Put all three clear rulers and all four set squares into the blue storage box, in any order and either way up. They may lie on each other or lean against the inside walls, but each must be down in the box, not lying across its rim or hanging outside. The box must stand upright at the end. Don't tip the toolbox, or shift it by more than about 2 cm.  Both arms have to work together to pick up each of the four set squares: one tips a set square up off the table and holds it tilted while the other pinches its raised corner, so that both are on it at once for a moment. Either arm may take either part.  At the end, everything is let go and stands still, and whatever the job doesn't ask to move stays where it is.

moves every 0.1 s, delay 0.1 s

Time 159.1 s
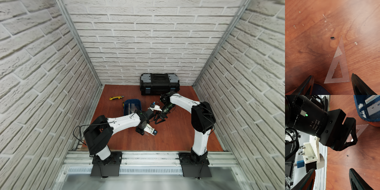C551 R524666319436555446499570571055 L503689312512599505450510414067

R500498499 L500510493497502502500
R500498499 L500510493497501502500
R499498499 L500509493497501501500
R499498499 L500507494497501501500
L500507494497501501500
L500507494497501501500
L500507494497501501500
L500507494497501501500
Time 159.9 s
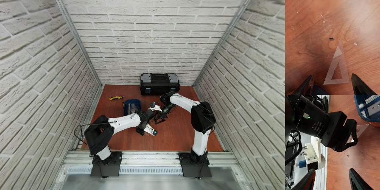C551 R524666319436554445499570571055 L503690311511599504449509414067

L500506495
L500504495
L500502496
L500502496
L500502496
L500502496
L500502497
L500502496
L500502497
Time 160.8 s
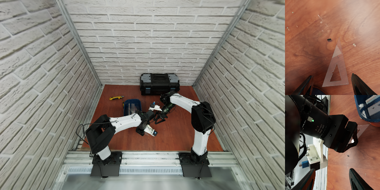C551 R524665319436554445499570571055 L503691311510599503449508414067

L500502497
L500501498
L500501498
L501502497
L502503496499502500500
L503505495498503500500
L503507495497503500500
L501509496497502501500
L500509497497501502500
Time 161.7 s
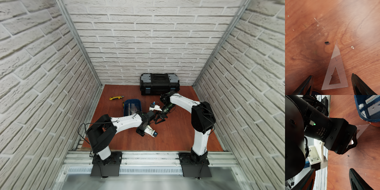C551 R524665319436554445499571571055 L504693309510600501447506416067

L500508497498501502500
L499508497498501502500
L499507497498500501500
L499507498498500501500
L498508497497500502500
